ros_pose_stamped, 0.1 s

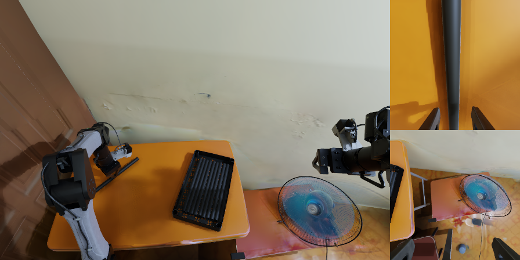R 283 -353 310, 49 -1 -87, 0 -100 1, 92. L 364 422 44, 1 1 -100, -62 -79 -1, 37. Camera -85 34 819, 68 4 -73, 6 -100 0
right_pose: {position: {x: 0.2833, y: -0.3530, z: 0.3095}, orientation: {x: 0.967, y: 0.002, z: 0.253, w: 0.003}}
right_gripper: {position: 0.0920}
left_pose: {position: {x: 0.3639, y: 0.4219, z: 0.0436}, orientation: {x: -0.945, y: 0.328, z: -0.003, w: 0.005}}
left_gripper: {position: 0.0368}

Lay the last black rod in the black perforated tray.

right_pose: {position: {x: 0.2831, y: -0.3529, z: 0.3097}, orientation: {x: 0.967, y: 0.002, z: 0.253, w: 0.003}}
left_pose: {position: {x: 0.3670, y: 0.4223, z: 0.0277}, orientation: {x: -0.945, y: 0.327, z: -0.002, w: 0.004}}
left_gripper: {position: 0.0377}
